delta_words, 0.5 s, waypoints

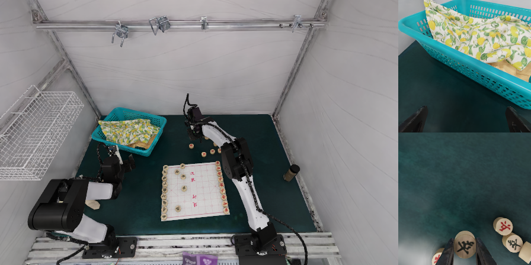R -26 820 670, -21 86 46, 92 0 40, 25. L -391 793 496, -23 42 88, 97 -1 26, 93. Camera 872, 0 77 64, 100 0 0

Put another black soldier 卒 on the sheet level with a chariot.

R left 29 up 37 near 203 tipaway 2 cw 1 tipleft 4 close 5 L right 0 tipaway 0
